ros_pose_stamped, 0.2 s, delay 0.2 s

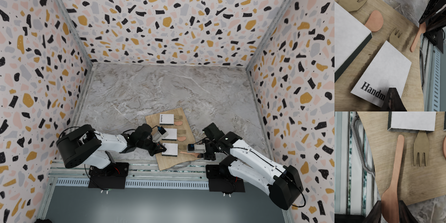R 80 -166 45, -3 41 -91, 100 4 -1, 25. L 104 19 40, -4 -80 -59, -75 -37 55, 0. Camera -190 14 960, 50 -1 -87, 2 -100 2
right_pose: {position: {x: 0.0802, y: -0.1662, z: 0.0451}, orientation: {x: -0.679, y: -0.703, z: -0.142, w: 0.157}}
right_gripper: {position: 0.0254}
left_pose: {position: {x: 0.1037, y: 0.0192, z: 0.0396}, orientation: {x: 0.810, y: -0.375, z: 0.170, w: 0.418}}
left_gripper: {position: 0.0000}

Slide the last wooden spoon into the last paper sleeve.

right_pose: {position: {x: 0.0818, y: -0.1661, z: 0.0385}, orientation: {x: -0.682, y: -0.701, z: -0.144, w: 0.153}}
right_gripper: {position: 0.0101}
left_pose: {position: {x: 0.1062, y: 0.0229, z: 0.0340}, orientation: {x: 0.820, y: -0.371, z: 0.167, w: 0.402}}
